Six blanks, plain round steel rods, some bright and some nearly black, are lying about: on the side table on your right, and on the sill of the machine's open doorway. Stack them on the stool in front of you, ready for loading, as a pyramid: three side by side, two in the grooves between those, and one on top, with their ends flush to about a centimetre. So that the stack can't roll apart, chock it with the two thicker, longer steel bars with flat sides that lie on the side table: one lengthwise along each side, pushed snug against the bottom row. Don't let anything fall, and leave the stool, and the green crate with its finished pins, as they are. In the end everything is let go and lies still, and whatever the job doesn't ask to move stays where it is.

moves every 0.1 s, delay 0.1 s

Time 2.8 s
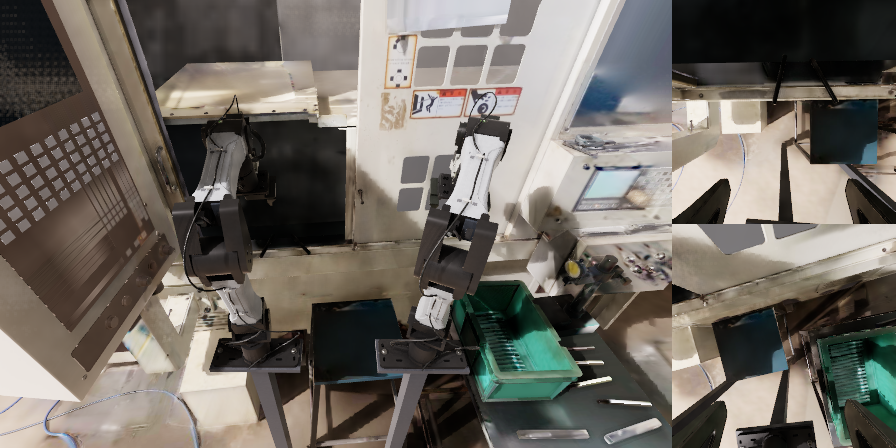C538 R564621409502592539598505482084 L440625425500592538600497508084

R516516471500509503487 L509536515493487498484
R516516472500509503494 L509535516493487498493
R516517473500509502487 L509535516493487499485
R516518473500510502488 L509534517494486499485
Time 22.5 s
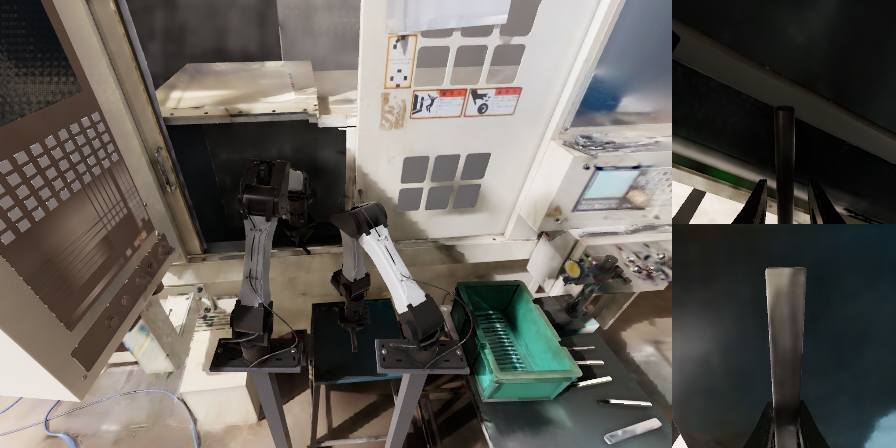C538 R507748412500600504600500505016 L462688459498600505584499554031

R501516496
R503515492498499499490
R503514494
R502515495
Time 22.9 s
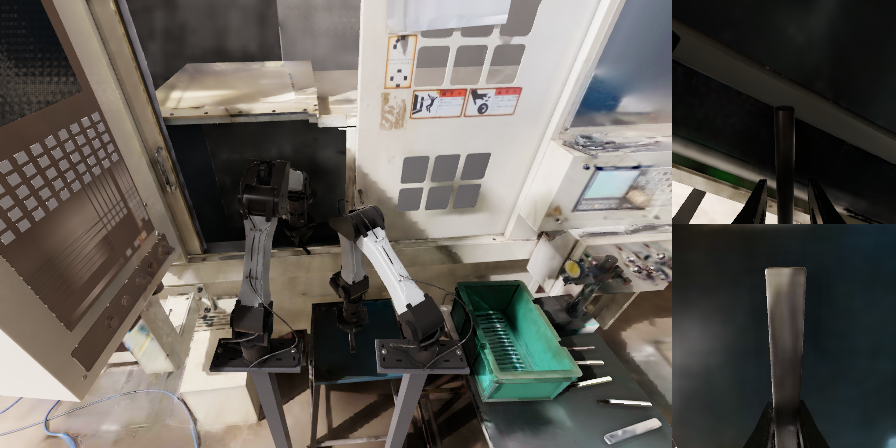C538 R506752413499600505600501506016 L462688459498600505584499554031

R503514494
R503513494
R503512494
R503512494498499499490
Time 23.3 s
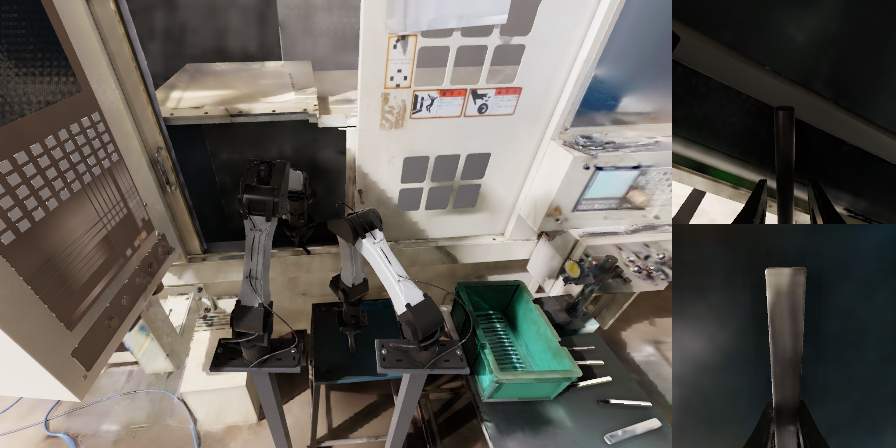C538 R505755413499600505600501506016 L462688459498600505584499554031

R502510494
R503508494
R503506495
R503506495
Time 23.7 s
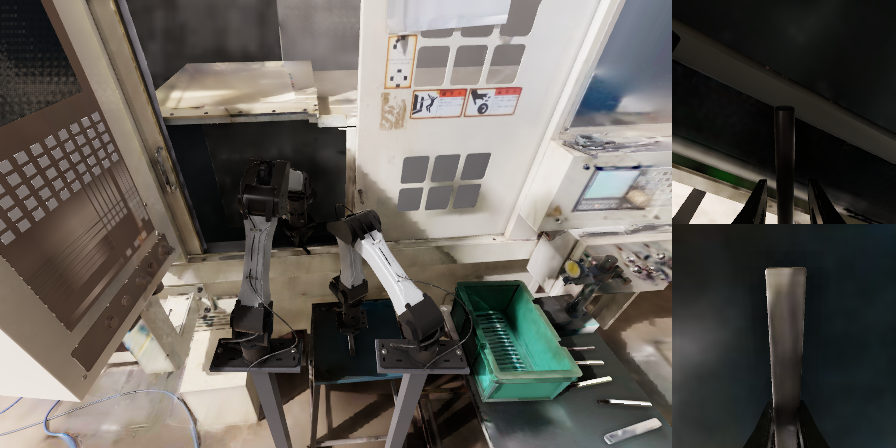C538 R505756413499600505600501506016 L462688459498600505584499554031

R503506495
R504506494
R504506494
R504506494
R504506494
R504506494
R504506494
R504505494
R502503496
R501501498
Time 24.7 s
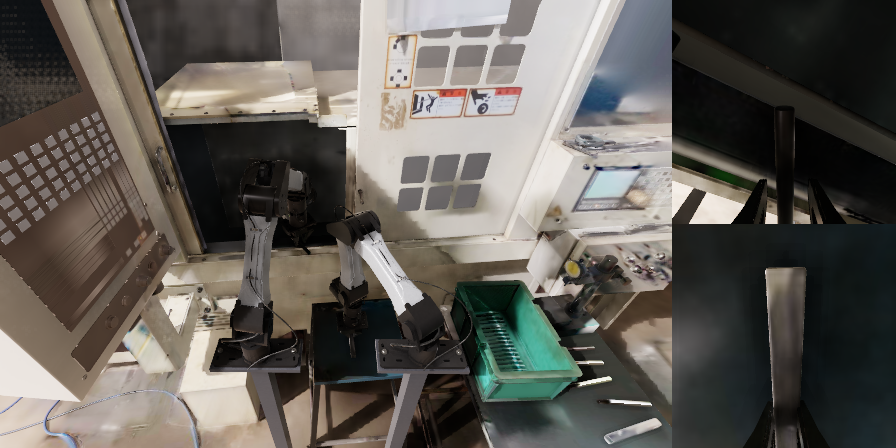C538 R506757412500600504600500506016 L462688459498600505584499554031

hold
hold
R500500499499499500521 L500500500500500501470
R500500499499499500521 L500500500500500501470
R500500499499499500516 L500500500500500500490
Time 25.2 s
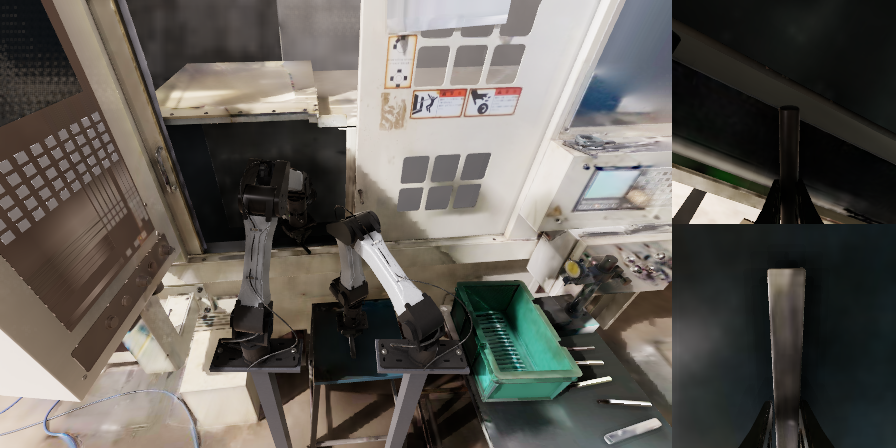C538 R506757412500600504600500506036 L462688459498600505584499554011

L500500500500500500490
L500500499500500500490
hold
R496492507502500501500 L500491501502500500490
R491483514504500503500 L500482503504500500490
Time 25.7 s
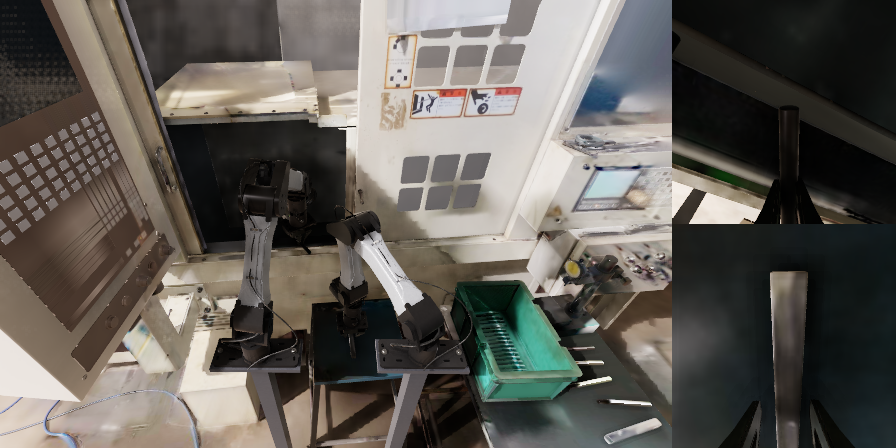C538 R506757412500600504600500507036 L462688459498600505584499554011

R501467505501502501500 L499467494505500500490
R512451495497504500500 L499452486507500501490
R519448492496507500500 L507455478508503502490
R521453496497509501500 L515466475508505503490
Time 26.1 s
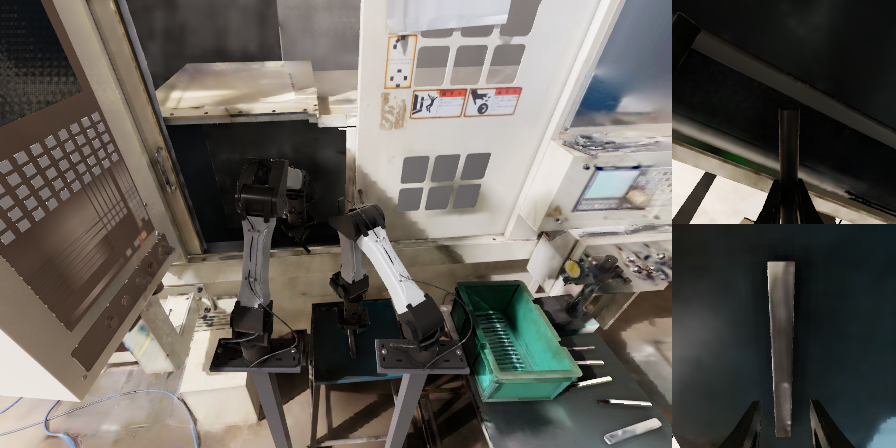C538 R508748410502600501600498506036 L462683456498600507585498553011

R521458497497511501500 L520483469505506504490
R515469497498509502500 L514491477503504504490
R516470498499510502500 L512494479504503504490
R522468494497511502500 L514495480506503503490
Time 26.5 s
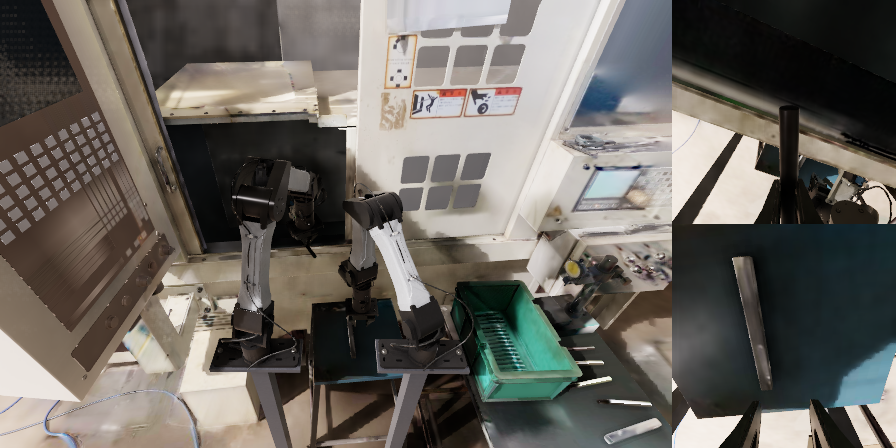C538 R514736409503600497600497499036 L469681447497600509589499546011

R527464492496514502500 L516498475506503504490
R519471497498511502500 L514496480505502503490
R519473496499511502500 L513499482506502503490
R522471492498511502500 L514502483507502503490
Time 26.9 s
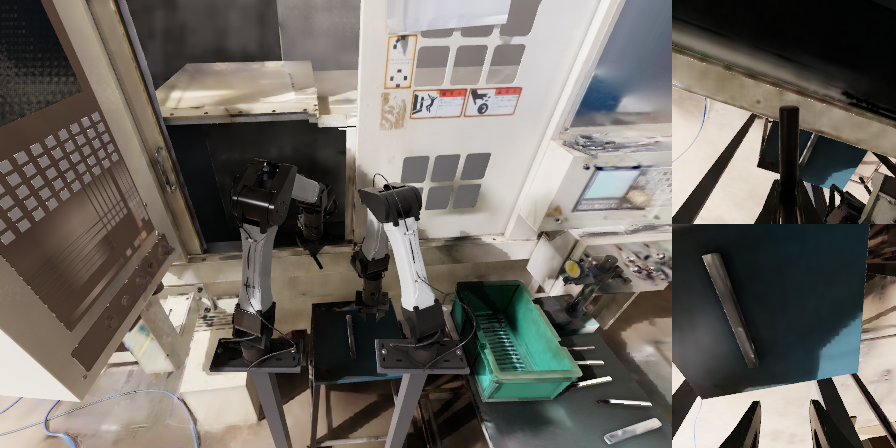C538 R522725407504600492599496487036 L475685438495599511591500540011

R528467490497513502500 L516505478506503503490
R520474495499511502500 L512501483505502503490
R520475494500510502500 L511503485505501503490
R524473489498510501500 L513505486507502502490
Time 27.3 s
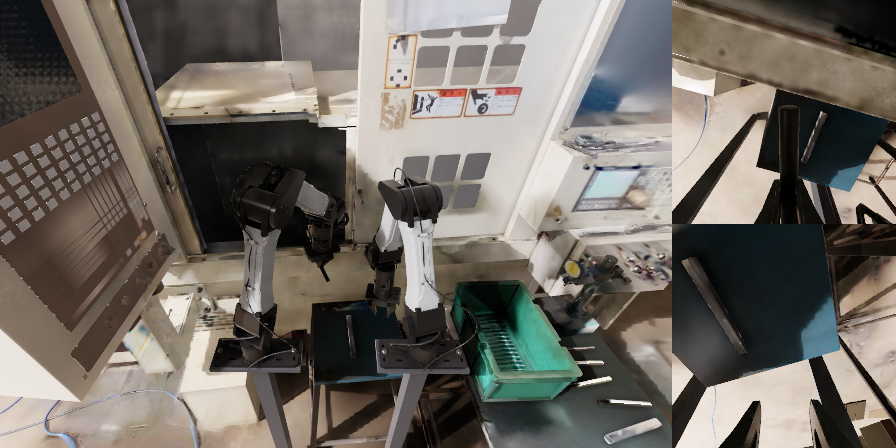C538 R530716405503599488597495475036 L481690431493599513593502535011

R529469488498512501500 L516510482506503502490
R522477494500509501500 L511506484504502502490
R522478492501509501496 L511508487505501502490
R526476487499510500500 L512513487505502502490
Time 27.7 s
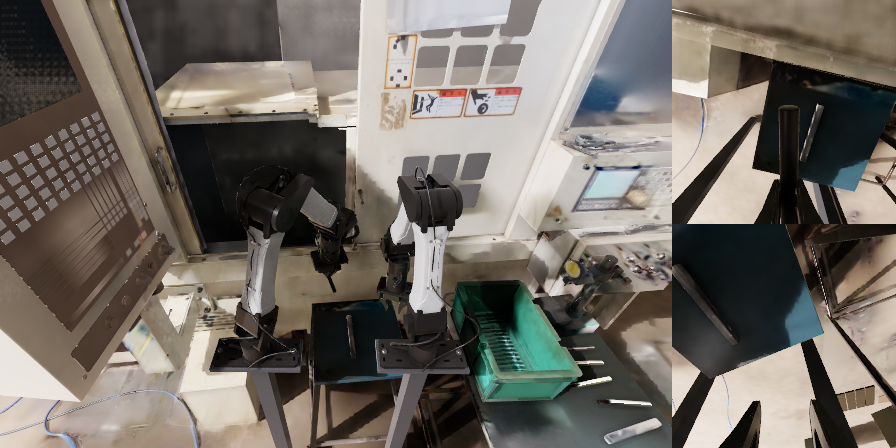C538 R537708402501599486594494465035 L487694426494598516595501531011

R531472486499511500500 L514520482504503503490
R524479492501508500500 L508518483502502504490
R525480491501508499500 L507522484501502504490
R528477488500510499500 L509523487502503504490
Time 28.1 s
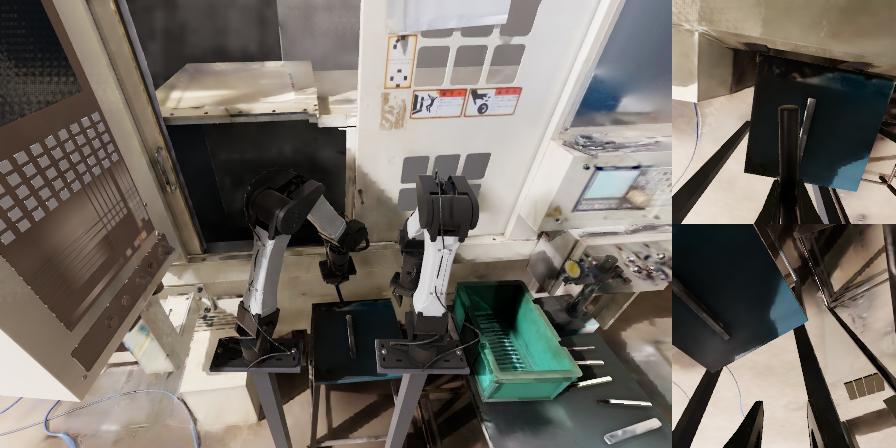C538 R545700398499599483589494455032 L493700422495598520597500525011

R534473488501512498500 L512528485501504504490
R527480494502508497500 L506522486501502504490
R528480496503508497500 L506524490500502503490
R531477495502509497500 L509528494500502502490
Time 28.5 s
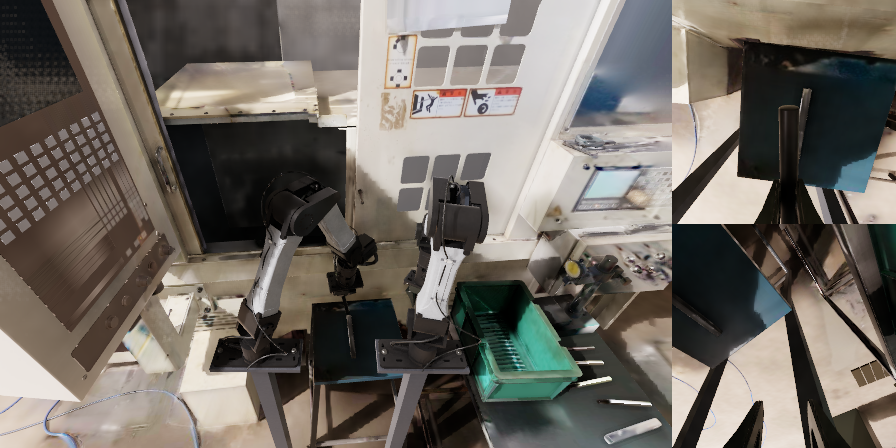C538 R554693392496598480583492444032 L499709417495598521598501520011

R536473494503511496500 L512533494500503502490
R539474495503511495500 L515534498499504501490
R540475492503512495500 L520532504500504498490
R540477490502511496500 L521532506500504497490
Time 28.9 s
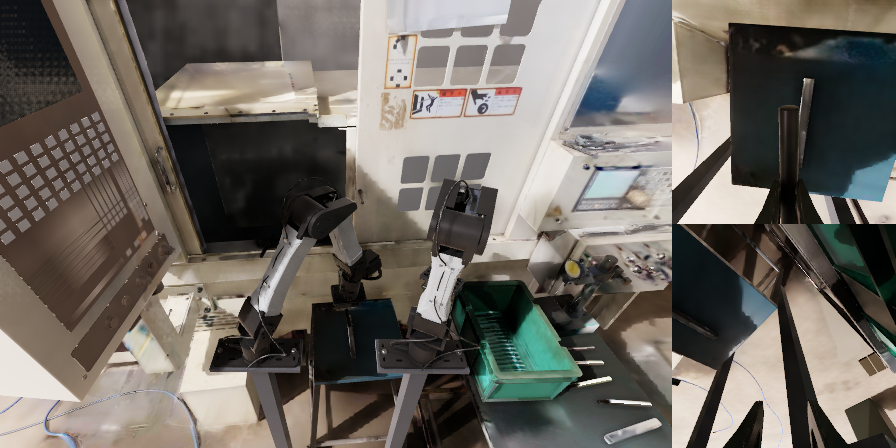C538 R563686389495598480574491434032 L501721415494598518599504516011

R542478489502511496500 L519533503499504498490
R543480488502511495500 L518535501498505498490
R543482487502510495500 L518535502498505498490
R543484486501510495500 L515530502499505498490
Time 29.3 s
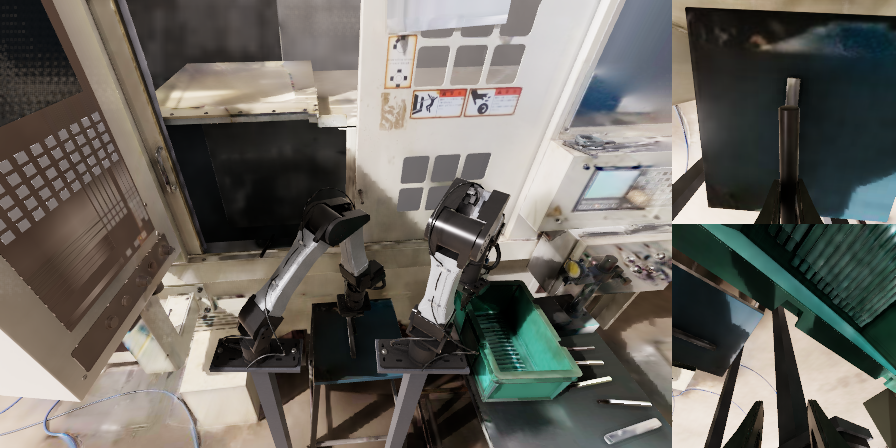C538 R577680384494598482562490422032 L507736415496599516599502513011

R543486485501510496500 L512526501499504498490
R542489484500510497500 L510522501500504498490
R542491482500509497500 L509517501500503499490
R543492482501509497500 L507513500500503499490
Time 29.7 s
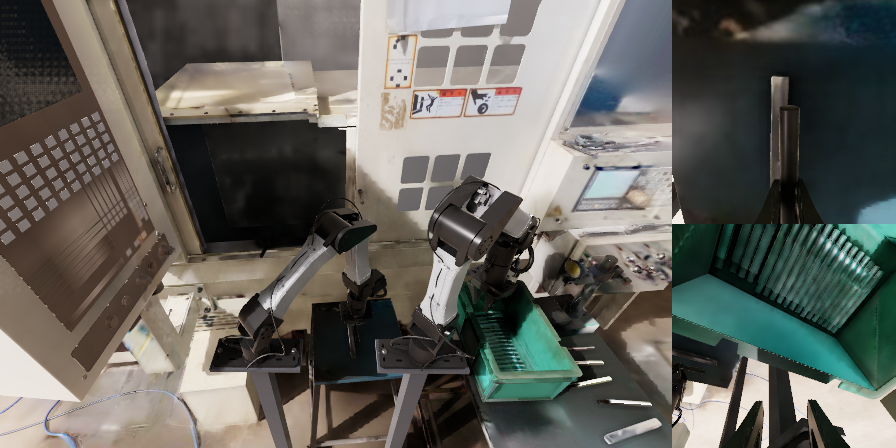C538 R589676380495599484552489415032 L509744415498599515599501511011

R542493482501509497500 L507510501
R542495482501509497500 L507506502
R543496482501509497500 L506504502
R543497482501508497500 L506502502
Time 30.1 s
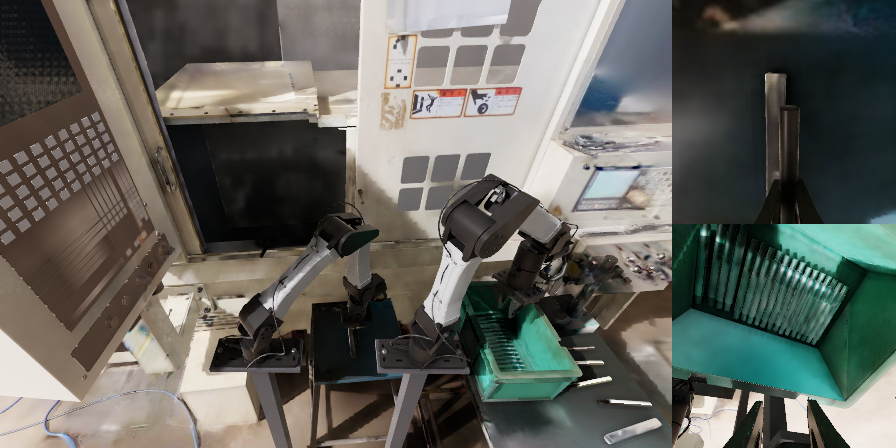C538 R602674375495599487542490410032 L509748415498599514600500510011

R543499482502508497500 L506500502
R543500482502508496500 L505499502
R543501482503508496500 L505499502
R544503484503507496500 L505499502
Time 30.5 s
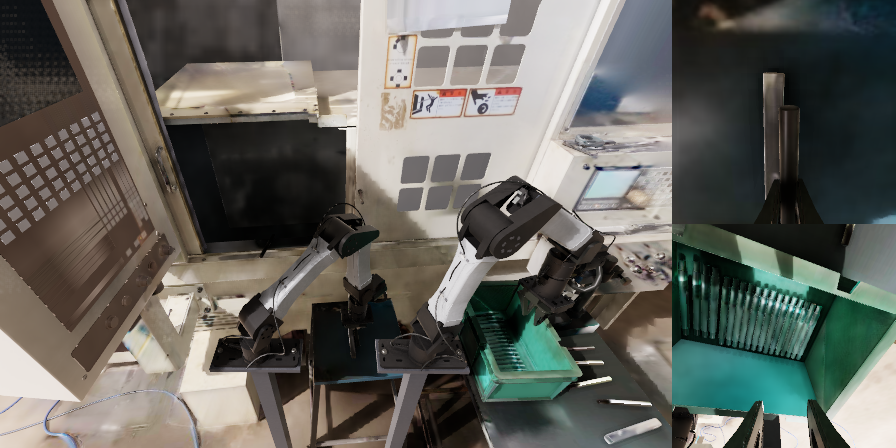C538 R615674369496599488533490406032 L510748415498599514600500510011

R544504484503507496500 L505499502
R543506485504507496500 L505499502
R543508485504507496500 L505499502
R543509486504507496500 L504499502
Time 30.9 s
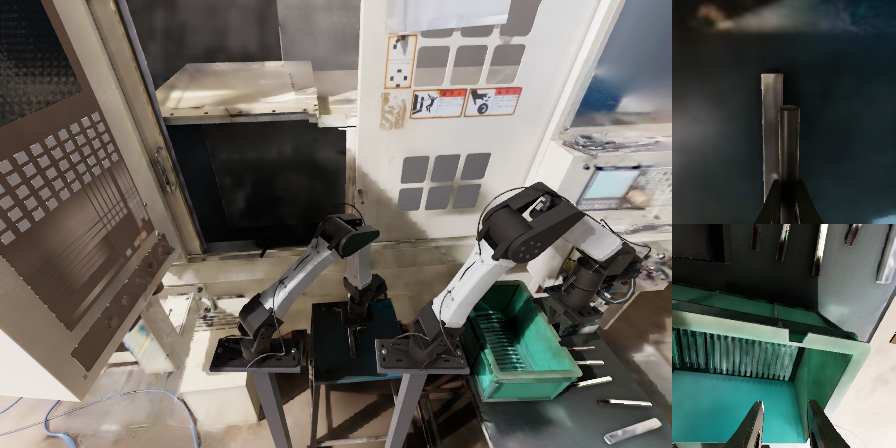C538 R631677363500599490524490403032 L510748415499599515600500509011

R542510486505507496500 L502499501
R542513487505507496500
R542515486505507496500
R541516487505506496500
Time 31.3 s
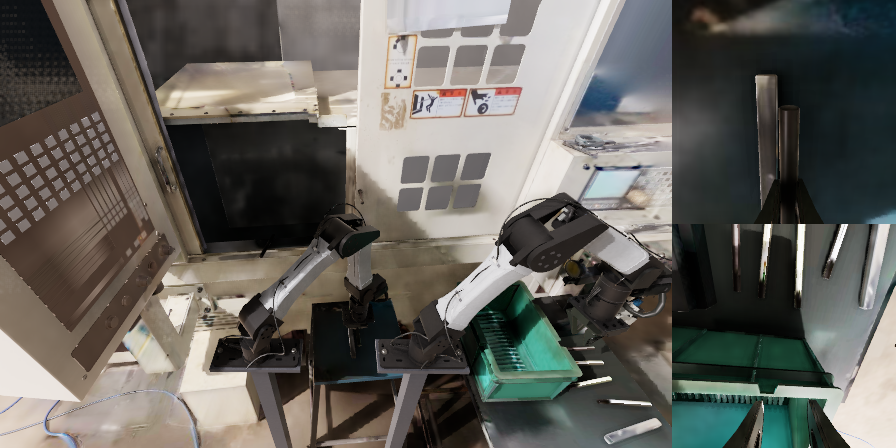C538 R644681358503600492517492402032 L511748415499599515600500508011

R540518487505506496500
R540519487504506495500
R540520487504507495500
R538522486504507495500
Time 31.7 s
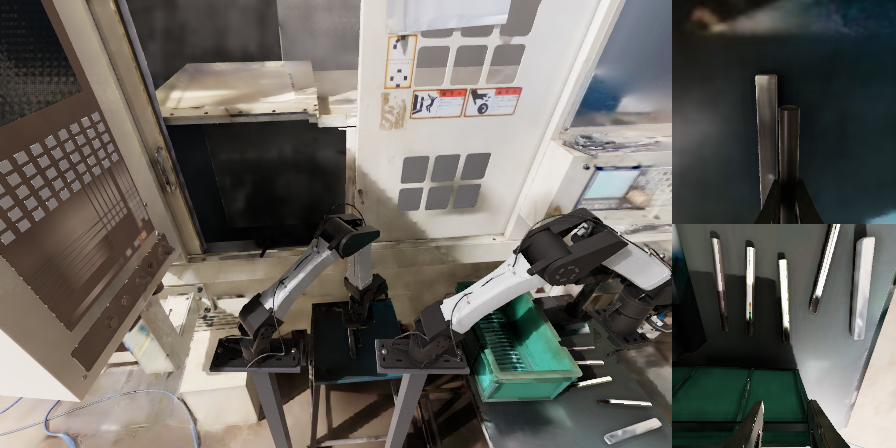C538 R655686355506600494512493401032 L511748415499599515600500508011

R538523485505508494500
R537523485505508494500
R535526485505508495500
R531527486505508495500
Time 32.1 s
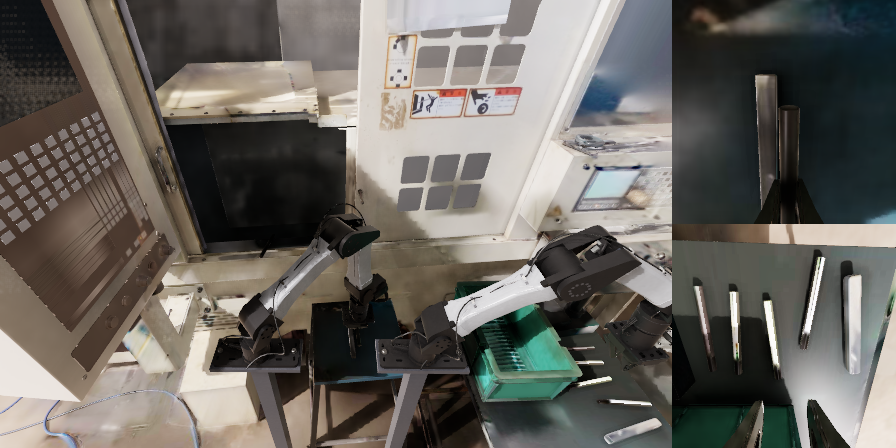C538 R667694351511599495507495400032 L511748415499599515600500508011

R526526487505508495500
R521521489504507496500
R516518490504506497500
R513516492503506497500
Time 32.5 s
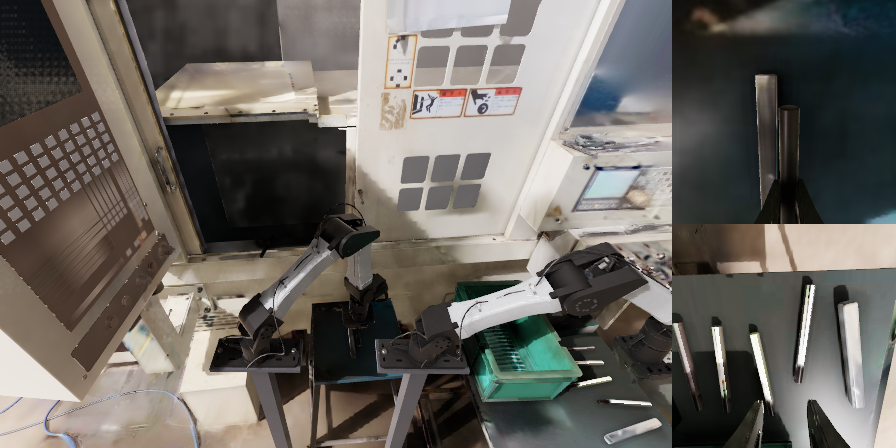C538 R675702347515599497502496400032 L511748415499599515600500508011

R510515492503505498500
R508514492503505499500
R507512492503505499500
R507511493503505498500
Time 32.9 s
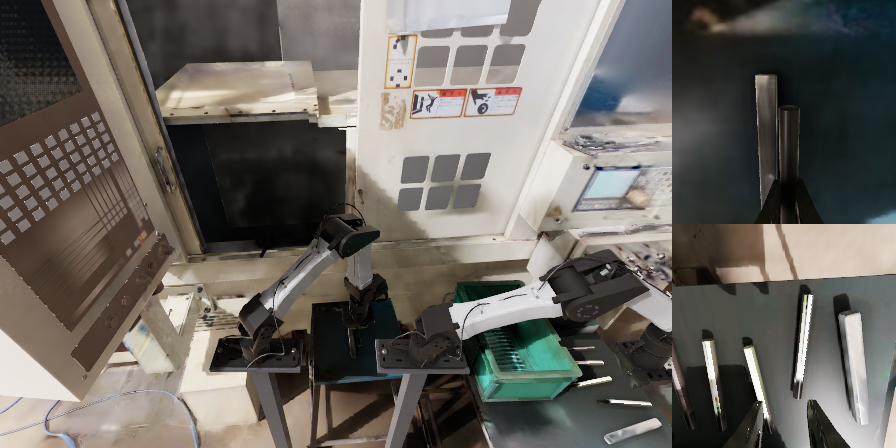C538 R676706346516599497501497400032 L511748415499599515600500508011

R507509494503504498500
R505509494503504499500
R504511494503504499500
R504510493503504499500
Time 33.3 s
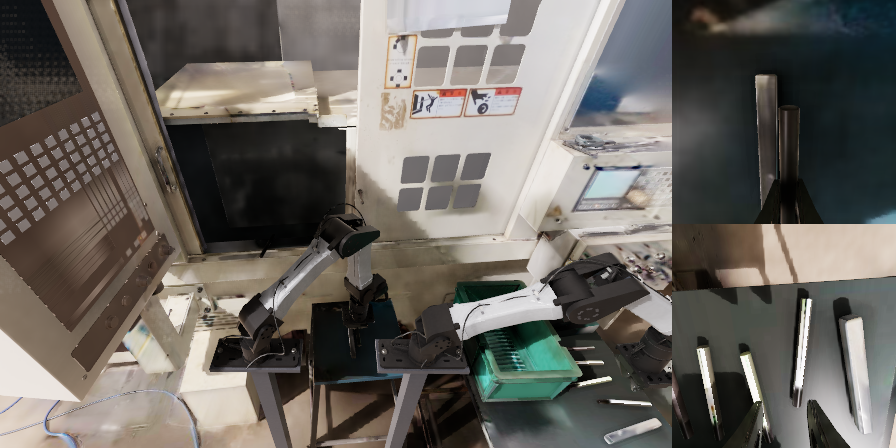C538 R677708346517599497500497400032 L511748415499599515600500508011

R503508494503504499500
R503506495503503499500
R503504495503503499500
R503505495502503499500
